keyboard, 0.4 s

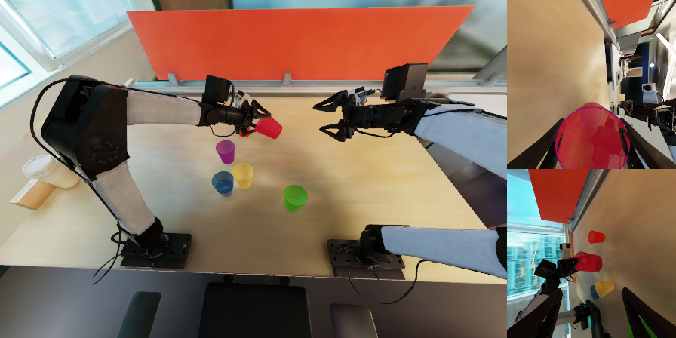R 200 325 416, -71 44 55, 46 88 -12, 82. L 25 386 481, 88 41 24, 45 -88 -14, 74. Camera 567, -2 82 58, 100 2 0

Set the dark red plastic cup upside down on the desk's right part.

R> a35 f10 w14 i1 e1 j12 x1 L> a10 r19 w6 k5 q3 l11 x6
